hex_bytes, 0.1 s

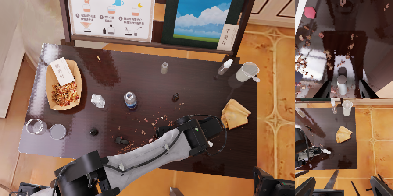R 279 502 -39, 6 83 56, 99 1 -13, 92. L 55 746 30, -17 98 -3, 14 0 -99, 47. Camera 760, 0 97 25, 100 0 0

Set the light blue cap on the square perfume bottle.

8008008008008008000007F87FD8007F77EF8028F4
